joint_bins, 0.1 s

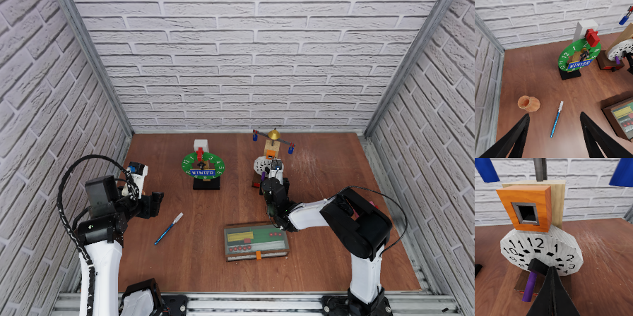R joints 41 113 51 41 41 15, 437 -82 108, 96 -5 -28, -6 -100 0, 0. L joints 18 49 50 -43 23 18, 272 319 239, 76 -17 -63, -21 -98 2, 73. Camera -108 50 896, 62 0 -79, 0 -100 0

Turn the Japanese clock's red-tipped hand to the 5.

128 129 128 129 128 128 0 128 128 128 128 128 128 196
